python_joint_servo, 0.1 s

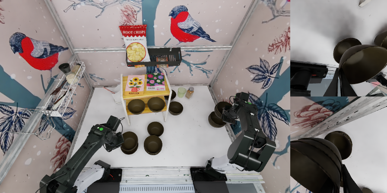R joints -28 86 71 -54 -2 85, 303 -459 162, 33 -13 -94, -86 36 -35, 12. L joints -23 57 46 -70 8 -46, 145 219 125, 9 -19 -98, 38 -90 21, 4. Camera -119 51 897, 64 1 -77, -1 -100 -2
right.servo_j([-0.482, 1.507, 1.238, -0.944, -0.039, 1.484])
right.gripper.move(0.012)
left.servo_j([-0.396, 0.995, 0.805, -1.216, 0.146, -0.803])
left.gripper.move(0.004)

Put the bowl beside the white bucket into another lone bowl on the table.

right.gripper.move(0.000)
left.servo_j([-0.399, 0.999, 0.798, -1.205, 0.141, -0.804])
left.gripper.move(0.000)
